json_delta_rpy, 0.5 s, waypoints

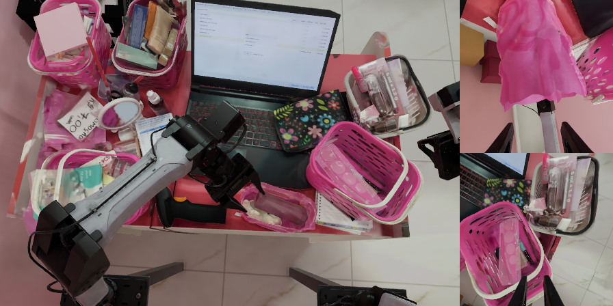R 327 -362 269, 44 21 -87, 41 -91 -1, 19. L 224 -35 162, -43 -61 -66, 70 -69 17, 51. Camera 125 -13 860, 28 4 -96, 4 -100 -3

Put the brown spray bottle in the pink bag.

{"right": {"position": {"x": 0.1, "y": 0.0, "z": 0.0}, "grip": 0.21}, "left": {"position": {"x": -2.6, "y": -0.9, "z": 4.1}, "rotation": {"roll": -1.3, "pitch": 1.4, "yaw": -0.1}}}
